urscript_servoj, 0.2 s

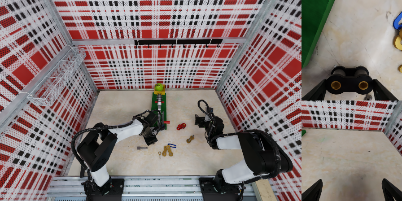R joints 1 93 21 52 6 -3, 394 -314 99, 94 -8 -34, -6 -100 7, 93. L joints -40 104 63 -35 7 26, 263 53 37, 9 -24 -97, -92 -38 1, 72. Camera -50 52 806, 64 0 -77, -1 -100 -1
servoj([0.0246, 1.6302, 0.3686, 0.9114, 0.1043, -0.0482]) # right
rq_move(0) # right
servoj([-0.7014, 1.8123, 1.0977, -0.6177, 0.1232, 0.4536]) # left
rq_move(59) # left

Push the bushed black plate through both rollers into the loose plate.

servoj([-0.6986, 1.8079, 1.0886, -0.6046, 0.1262, 0.4566]) # left
rq_move(101) # left
